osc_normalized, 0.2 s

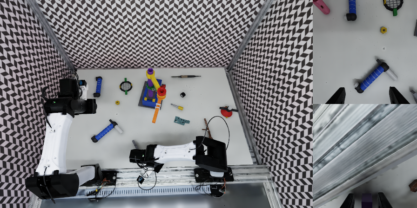R 65 10 14, 5 -4 -100, 61 79 0, 32. L 295 318 245, 47 -1 -88, 0 -100 1, 60. Camera -92 19 943, 49 -3 -87, -3 -100 2

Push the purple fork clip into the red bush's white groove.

[0.005, 0.002, 0.001, 0.002, -0.007, 0.005, 1.00, 0.000, 0.000, 0.000, 0.000, 0.000, 0.000, -0.26]
